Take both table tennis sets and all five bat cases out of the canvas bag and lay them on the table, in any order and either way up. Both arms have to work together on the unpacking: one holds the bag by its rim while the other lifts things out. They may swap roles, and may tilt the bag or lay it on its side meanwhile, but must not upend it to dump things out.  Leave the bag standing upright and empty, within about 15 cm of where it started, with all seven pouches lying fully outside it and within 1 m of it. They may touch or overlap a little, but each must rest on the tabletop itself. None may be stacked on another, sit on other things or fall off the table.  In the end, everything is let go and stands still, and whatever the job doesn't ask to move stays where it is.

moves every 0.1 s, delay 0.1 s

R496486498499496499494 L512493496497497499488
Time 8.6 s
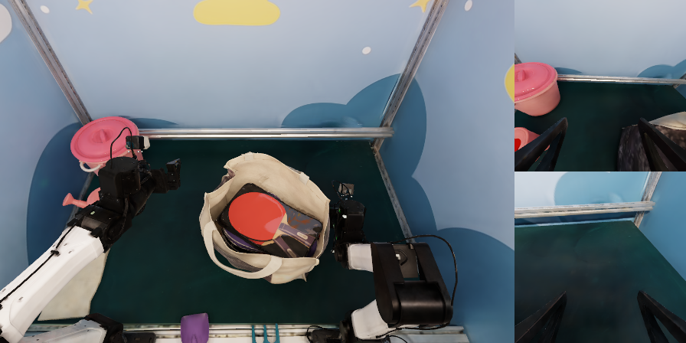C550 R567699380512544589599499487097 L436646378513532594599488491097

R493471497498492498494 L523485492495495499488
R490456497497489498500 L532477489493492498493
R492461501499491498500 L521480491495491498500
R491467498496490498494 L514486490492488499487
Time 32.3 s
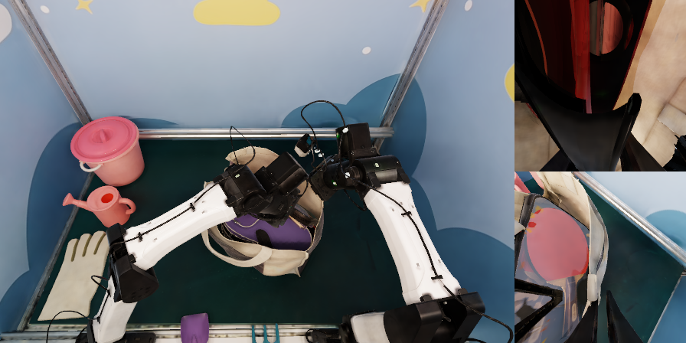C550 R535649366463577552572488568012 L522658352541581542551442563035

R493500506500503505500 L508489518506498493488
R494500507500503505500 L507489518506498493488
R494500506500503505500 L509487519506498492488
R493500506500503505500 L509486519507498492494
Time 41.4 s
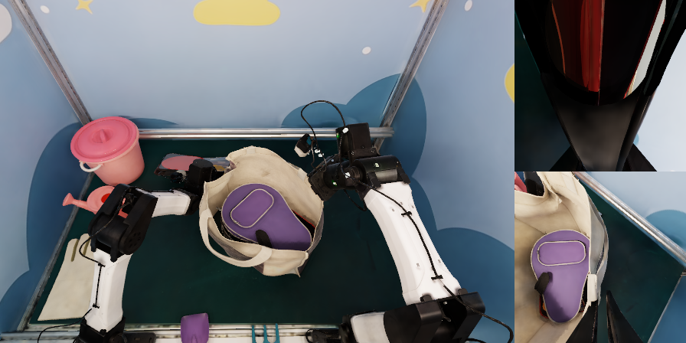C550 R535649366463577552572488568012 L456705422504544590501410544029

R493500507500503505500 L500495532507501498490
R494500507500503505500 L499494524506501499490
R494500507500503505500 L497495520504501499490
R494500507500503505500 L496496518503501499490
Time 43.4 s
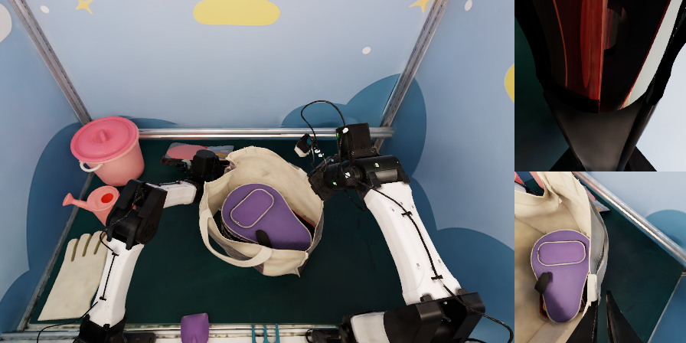C550 R535649366463577552572488568012 L458706436505539592501408539029

R494500507500503505500 L496499502
R494500507500503505500 L497499501
R494500507500503505500 L497499501
R494500507500503505500 L497499501
R494500507500503505500 L497499501
R494500507500503505500 L497499501
R494500507500503505500 L497499501
R494499507500503505500 L497499501
R494500507500503505500 L498499501
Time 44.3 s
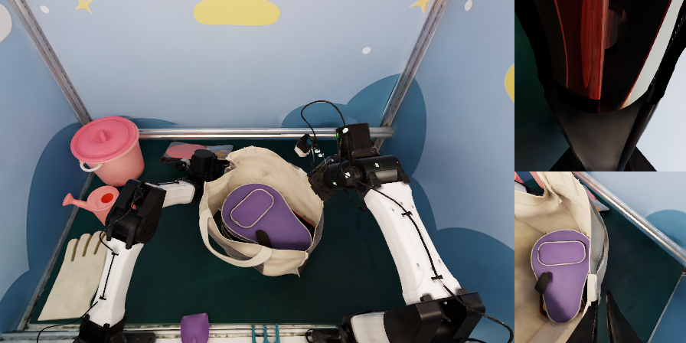C550 R535649366463577552572488568012 L457706437506539592501408539029

R494500507500503505500
R494500507500503505500
R494500507500503505500 L498500502498499500514
R494500507500503505500 L499501504496499500500
R494499507500503505500 L499502505495499500534
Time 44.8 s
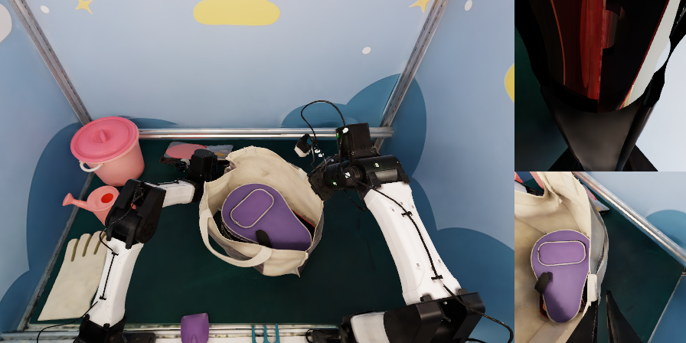C550 R535649366463577552572488568012 L456708437505542591501409542041

R494499507500503505500 L502496506495500500523
R494500507500503505500 L505492501495501499518
R494500507500503505500 L508491497493501499506
R494499507500503505500 L509493491491501499508
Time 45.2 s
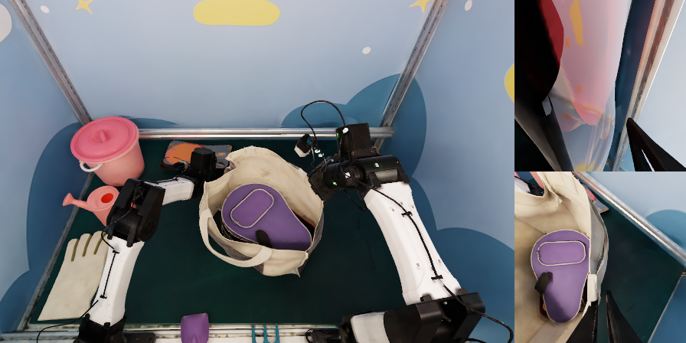C550 R535649366463577552572488568012 L454712438503549587501413549069

R494500507500503505500 L510495486489501499505
R494500507500503505500 L510491471489502499510
R494500507500503505500 L510488456488502499508
R494500507500503505500 L510487450488503500505
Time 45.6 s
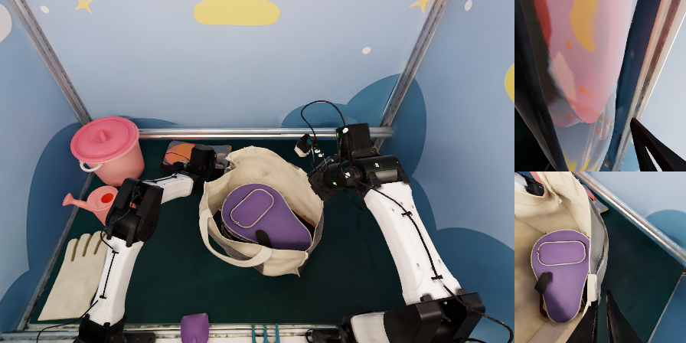C550 R535649366463577552572488568012 L453711435503555584499416555080

R494500507500503505500 L510466453490503500509
R494500507500503505500 L515443458493504499509
R494500507500503505500 L519424456496510499505
R494500507500503505500 L519434466499510498500
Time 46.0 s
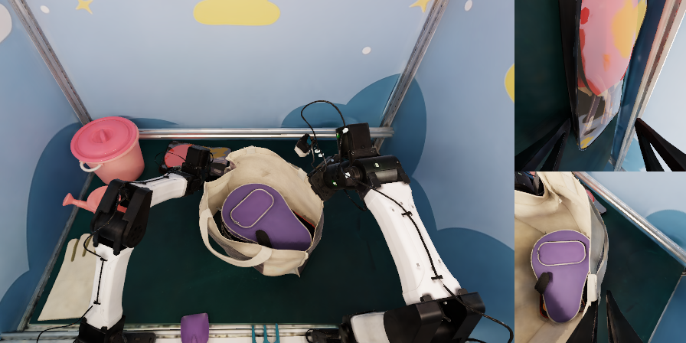C550 R535649366463577552572488568012 L452702424503562578499422562089

R494500507500503505500 L517439461498514499500
R494499507500503505500 L517449456495518501500
R494500507500503505500 L517448447492522502500
R494499507500503505500 L517435444494524501500
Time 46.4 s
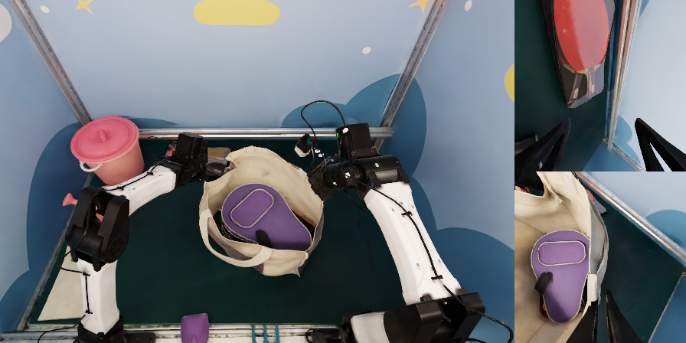C550 R535649366463577552572488568012 L454684416513563577504422563089

R494500507500503505500 L516448456496519501500
R494499507500503505500 L517446455497520500500
R494500507500503505500 L517445454496521500500
R494500507500503505500 L516436447495523500500
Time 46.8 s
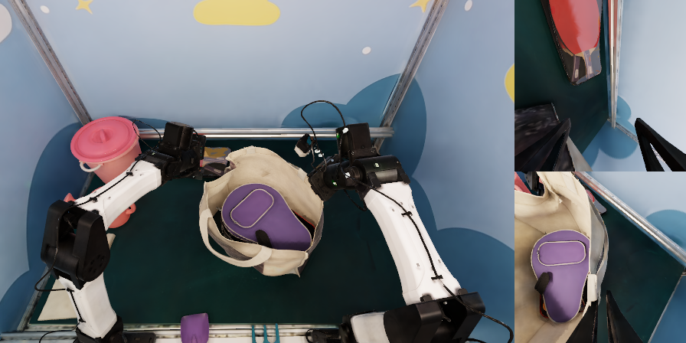C550 R535649366463577552572488568012 L457670406526566571513425565089

R494499507500503505500 L513443457498518500500
R494500507500503505500 L511438455499519500500
R494500507500503505500 L510442450497520500500
R494500507500503505500 L512440444496523500500
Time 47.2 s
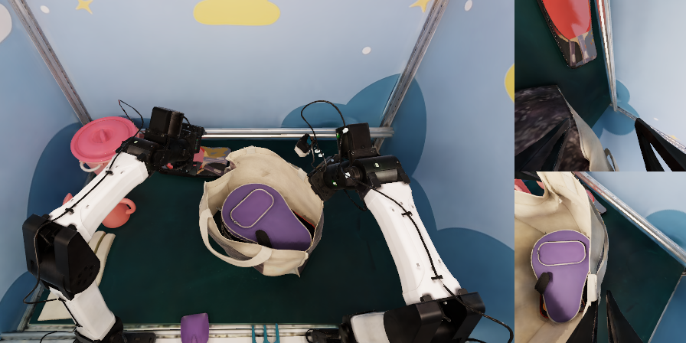C550 R535649366463577552572488568012 L459653398537566566522425563089

R494499507500503505500 L514435438496524500500
R494500507500503505500 L512453447497519500500
R494500507500503505500 L517461444496519500500
R494500507500503505500 L523470440494520501500
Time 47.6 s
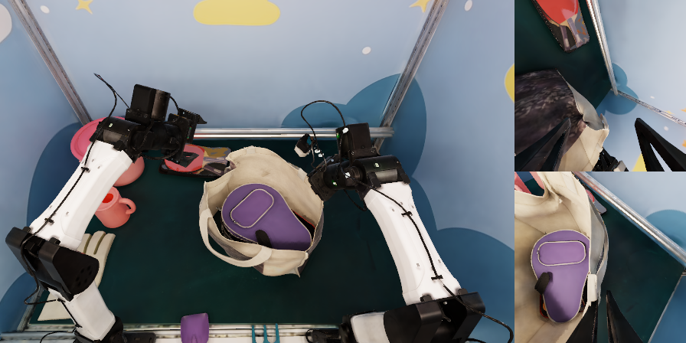C550 R535649366463577552572488568012 L461636389547565559529425559089

R494500507500503505500 L529471439495517501500
R494500507500503505500 L535473440496513501500
R494500507500503505500 L534488446495509502500
R494500507500503505500 L531492449495505503500
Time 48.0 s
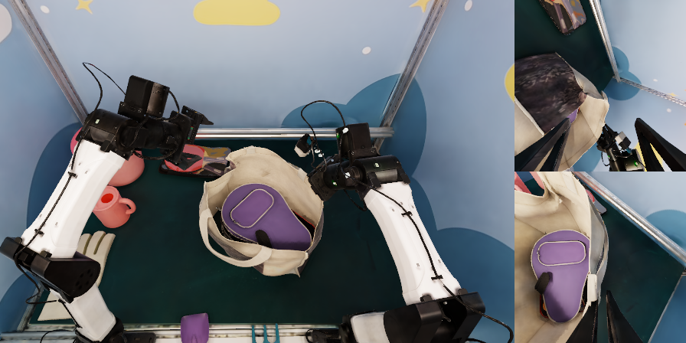C550 R535649366463577552572488568012 L471627376555566551537426556089

R494500507500503505500 L529492454497502502500
R494499507500503505500 L530490454
R494500507500503505500 L531490455499500501506
R494499507500503505500 L530489456499499500506
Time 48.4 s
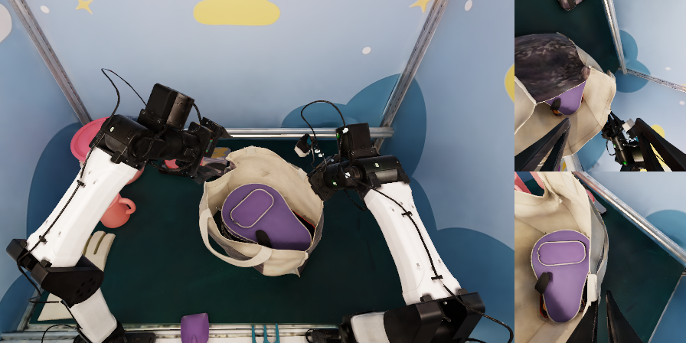C550 R535649366463577552572488568012 L482627365555569546540429558091

R494500507500503505500 L529488457
R494500507500503505500 L520491467
R494500507500503505500 L520498468499498501500
R494500507500503505500 L522504468
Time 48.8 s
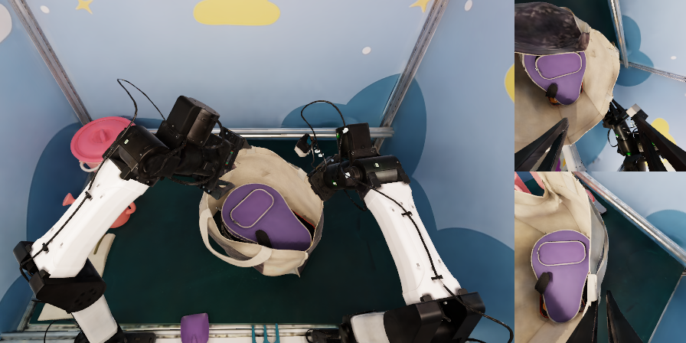C550 R535649366463577552572488568012 L492625356556569546539429558094

R494499507500503505500 L523506469
R494500507500503505500 L519520475496499507500
R494500507500503505500 L511532486493498512500
R494500507500503505500 L506538491492497515500
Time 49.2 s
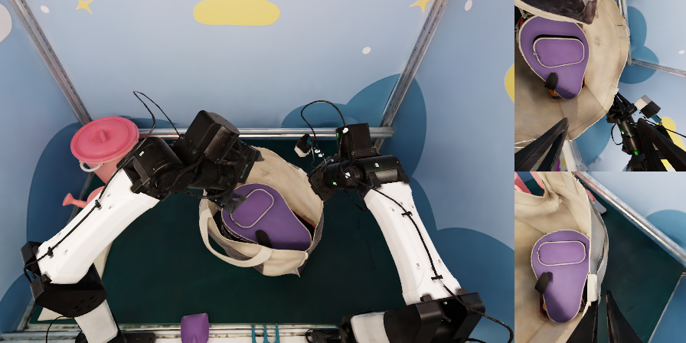C550 R535649366463577552572488568012 L499630350553572545541432561094

R494500507500503505500 L501543491491498516500
R494500507500503505500 L497543488492499516500
R494500507500503505500 L495540488492500515500
R494499507500503505500 L495534487493501514500
